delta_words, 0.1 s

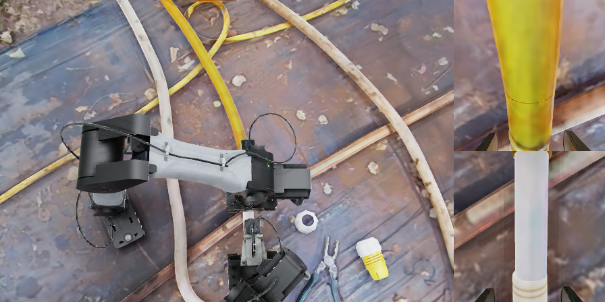R 50 977 57, -5 87 50, 100 2 6, 53. L 48 959 173, -1 100 0, 100 1 5, 53. Camera 1003, 0 96 29, 100 0 0

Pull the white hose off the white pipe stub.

R right 3 down 5 near 4 tipnear 1 cw 1 tipright 1 close 1 L down 1 away 3 tipaway 0 close 1
